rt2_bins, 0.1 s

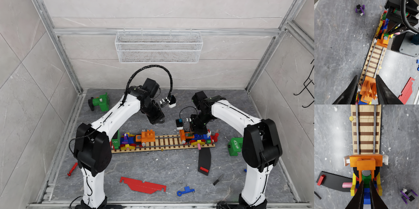R 350 -120 97, -1 27 -96, 100 8 1, 12. L 376 41 185, 16 -45 -88, -92 -39 2, 36. Camera -120 65 888, 64 -1 -77, 0 -100 1

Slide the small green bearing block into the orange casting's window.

0 128 129 128 128 128 128 255 128 128 128 128 128 128 160
